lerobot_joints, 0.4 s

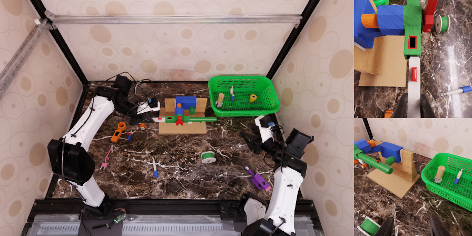R joints -26 53 44 -34 -58 -39, 273 -305 235, 77 53 -36, 56 -83 -2, 43. L joints -16 103 97 -69 41 69, 340 98 217, 2 -69 -72, -100 -2 -2, 14. Camera -89 -15 912, 53 0 -85, 0 -100 0
{"right_j1.pos": -26.2, "right_j2.pos": 52.9, "right_j3.pos": 43.6, "right_j4.pos": -34.3, "right_j5.pos": -58.5, "right_j6.pos": -38.5, "right_grip.pos": 47, "left_j1.pos": -15.8, "left_j2.pos": 102.7, "left_j3.pos": 96.7, "left_j4.pos": -69.2, "left_j5.pos": 41.4, "left_j6.pos": 68.9, "left_grip.pos": 15}

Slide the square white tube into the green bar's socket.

{"right_j1.pos": -26.2, "right_j2.pos": 52.9, "right_j3.pos": 43.6, "right_j4.pos": -34.3, "right_j5.pos": -58.5, "right_j6.pos": -38.5, "right_grip.pos": 48, "left_j1.pos": -16.5, "left_j2.pos": 104.3, "left_j3.pos": 98.0, "left_j4.pos": -69.0, "left_j5.pos": 41.4, "left_j6.pos": 67.9, "left_grip.pos": 0}
